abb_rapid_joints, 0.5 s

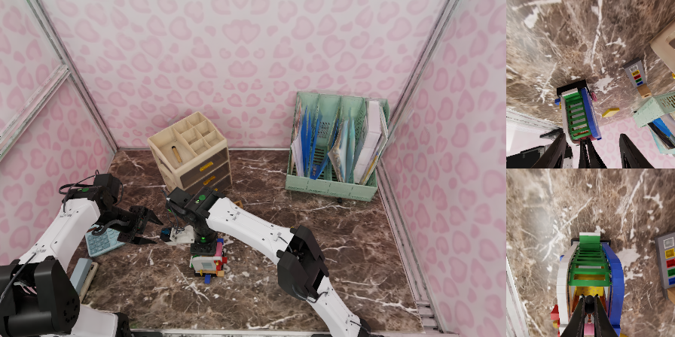R joints 59 128 123 -78 -4 -31, 231 96 138, 0 13 -99, 100 0 0, 12. L joints 8 85 65 -67 33 -68, 271 246 153, 11 -54 -84, 95 -20 25, 53. Camera -103 -57 912, 63 2 -77, 1 -100 -1
T_ROB_R: MoveAbsJ [59.3,128.3,123.3,-78.5,-3.6,-31.2], vmax, fine, tool0;
T_ROB_R: g_MoveTo 11.8;
T_ROB_L: MoveAbsJ [7.8,85.5,65.2,-66.6,33.2,-67.5], vmax, fine, tool0;
T_ROB_L: g_MoveTo 53.3;

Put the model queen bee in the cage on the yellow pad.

T_ROB_R: MoveAbsJ [59.3,127.7,117.7,-73.5,-3.5,-30.8], vmax, fine, tool0;
T_ROB_R: g_MoveTo 10.0;
